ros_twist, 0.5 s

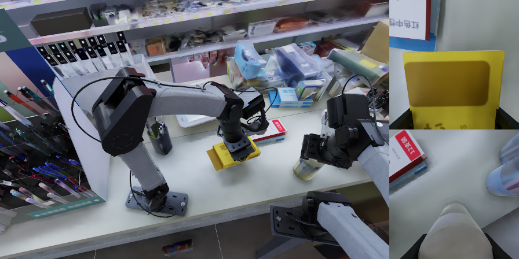R 169 -239 120, 42 -7 -91, -17 -98 0, 64. L 190 -11 75, 9 -19 -98, -87 -50 2, 84. Camera -180 19 630, 61 18 -77, 17 -98 -9

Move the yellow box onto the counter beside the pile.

right_twist: {linear: {x: 0.000, y: 0.000, z: 0.000}, angular: {x: 0.00, y: 0.00, z: 0.00}}
right_gripper: {position: 0.050}
left_twist: {linear: {x: -0.050, y: 0.038, z: -0.061}, angular: {x: 0.00, y: -0.01, z: 0.07}}
left_gripper: {position: 0.071}
